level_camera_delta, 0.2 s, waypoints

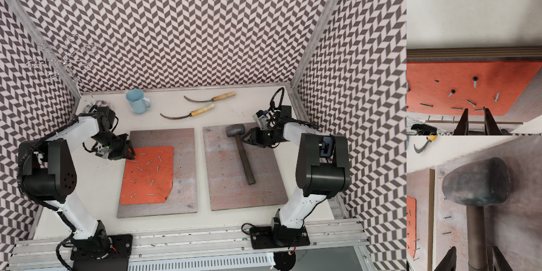R 177 773 477, -64 71 29, 76 62 16, 36. L -300 782 408, 37 93 -2, -1 3 100, 17. Camera 847, -1 84 54, 100 1 0

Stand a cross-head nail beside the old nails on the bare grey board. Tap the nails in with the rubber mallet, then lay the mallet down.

R480520511499503498499 L486524499501500500499
